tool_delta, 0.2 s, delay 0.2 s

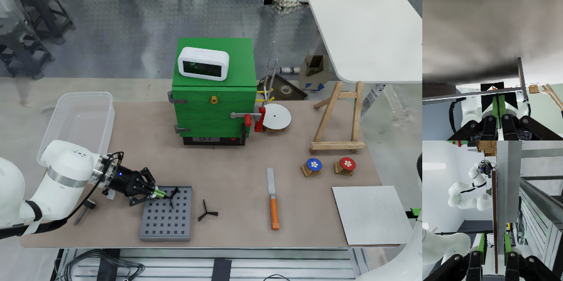R 647 865 288, -100 -1 -1, -1 100 -1, 28. L -173 817 336, 81 57 -14, 19 -2 98, 3. Camera 867, -1 83 56, 100 1 0

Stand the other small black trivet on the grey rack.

R500500500500500500501 L501500501500500500516
